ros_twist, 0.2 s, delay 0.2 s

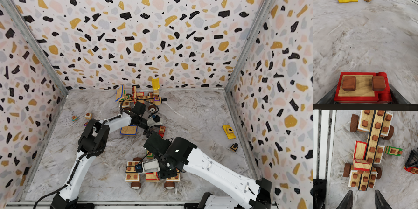R 133 -104 187, 14 21 -97, 96 20 18, 34. L 403 -102 20, -22 -85 -47, -97 22 6, 63. Camera -118 -107 907, 63 2 -77, 0 -100 -3

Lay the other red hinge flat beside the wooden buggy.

right_twist: {linear: {x: 0.000, y: 0.000, z: 0.000}, angular: {x: 0.00, y: 0.00, z: 0.00}}
right_gripper: {position: 0.035}
left_twist: {linear: {x: -0.001, y: 0.002, z: -0.017}, angular: {x: 0.01, y: -0.01, z: 0.00}}
left_gripper: {position: 0.022}
